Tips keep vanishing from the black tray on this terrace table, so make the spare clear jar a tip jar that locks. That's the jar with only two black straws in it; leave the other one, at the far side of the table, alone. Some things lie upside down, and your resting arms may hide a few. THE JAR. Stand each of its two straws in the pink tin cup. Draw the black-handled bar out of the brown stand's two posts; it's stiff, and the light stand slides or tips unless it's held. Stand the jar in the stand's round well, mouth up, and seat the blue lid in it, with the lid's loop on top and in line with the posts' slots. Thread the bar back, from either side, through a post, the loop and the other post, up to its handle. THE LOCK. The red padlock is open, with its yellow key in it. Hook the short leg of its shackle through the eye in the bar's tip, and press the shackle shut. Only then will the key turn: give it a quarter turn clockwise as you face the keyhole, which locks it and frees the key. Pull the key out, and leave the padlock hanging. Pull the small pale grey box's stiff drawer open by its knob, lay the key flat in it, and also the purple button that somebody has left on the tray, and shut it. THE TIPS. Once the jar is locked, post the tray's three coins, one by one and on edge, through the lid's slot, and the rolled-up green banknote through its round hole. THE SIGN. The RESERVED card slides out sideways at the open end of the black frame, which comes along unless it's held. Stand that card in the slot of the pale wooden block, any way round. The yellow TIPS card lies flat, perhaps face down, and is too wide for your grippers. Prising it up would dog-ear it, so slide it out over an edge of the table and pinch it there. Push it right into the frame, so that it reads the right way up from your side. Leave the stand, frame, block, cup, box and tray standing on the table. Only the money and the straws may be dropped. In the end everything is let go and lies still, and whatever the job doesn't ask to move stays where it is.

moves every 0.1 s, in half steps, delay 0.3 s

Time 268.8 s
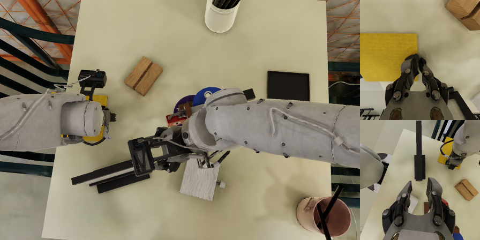C577 R477687274432570479470500596038e572589261 L441731309502596527600499496000e395610267

L477504497
L483506496
L489506495
L491506495
L491506495
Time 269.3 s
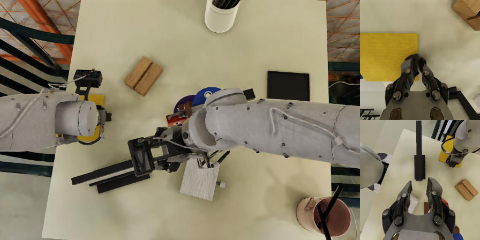C577 R477687274432570479470500596038e572589261 L438731310502596527600499496000e394609267

L491506495
L491506495
L491506495
L491506495
L491506495
L491506495
L491506495
L491506495
L491506495
L491506495
L491506495
L497478494
L502448496
L508444497508510497500
L504456496515522492500
L491478477515530492524
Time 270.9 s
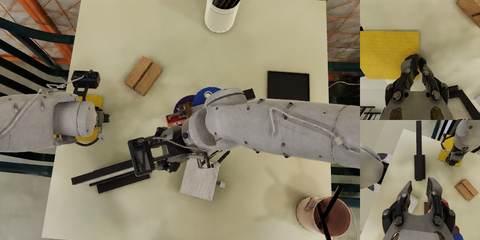C577 R477687274432570479470500596038e572589261 L437729308500597525600500497000e393607266

L487484473517532492524
L486490465517532490519e449492460
L483492462517532488500e446496454
L483494456517532488500
L481494454517532488500
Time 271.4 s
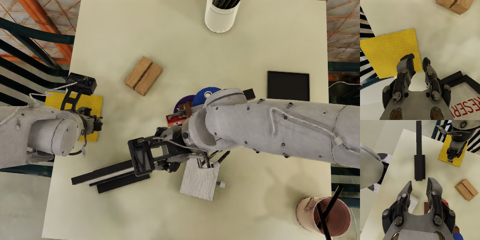C577 R477687274432570479470500596038e572589261 L435722305511593535597497477020e385600261

L480492452517530488500
L476492452517530490500
L478488450517532488500
L476486448515530488500e459498440
L476482448515530488500e460498434
